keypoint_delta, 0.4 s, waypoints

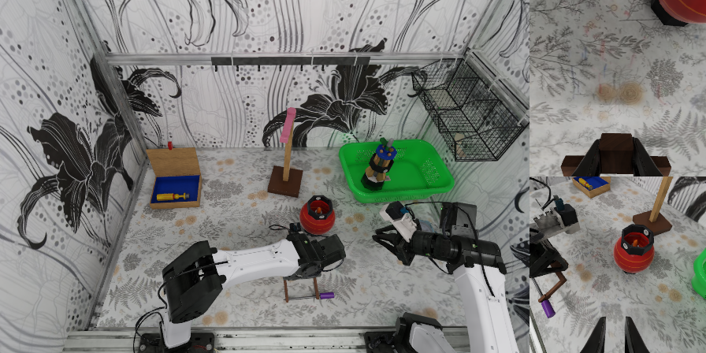R 296 686 358, -63 59 50, 63 1 77, 19. L 95 827 330, 4 95 32, 100 -7 7, 25. Camera 919, 0 78 63, 100 0 0

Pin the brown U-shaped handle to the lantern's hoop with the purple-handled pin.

R500500500503500504497500497 L486457496526470537578470554
